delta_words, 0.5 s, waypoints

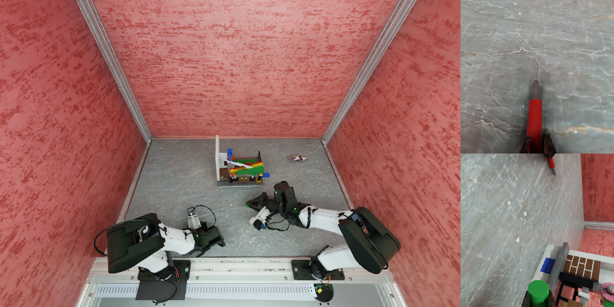R 96 800 372, -83 48 29, -41 -87 27, 14. L -157 879 322, -25 58 78, 95 1 30, 11. Camera 892, 1 77 64, 100 -1 0

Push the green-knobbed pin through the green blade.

R left 4 down 49 away 7 tipnear 16 cw 4 tipright 24 close 14 L close 11
